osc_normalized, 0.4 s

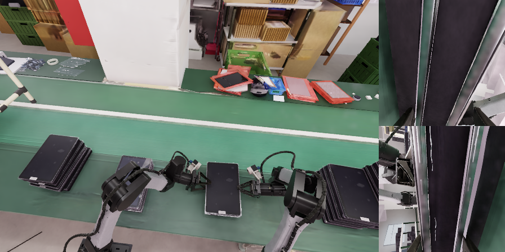R 306 -252 68, 4 96 -29, 18 -29 -94, 42. L 310 -90 62, -5 -96 -29, 4 -29 96, 62. Camera -42 -14 890, 66 4 -75, 10 -99 3

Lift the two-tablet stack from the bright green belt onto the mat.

[-0.022, -0.013, -0.091, -0.012, 0.067, -0.024, 0.23, -0.024, -0.013, -0.032, -0.048, -0.053, -0.053, -0.34]
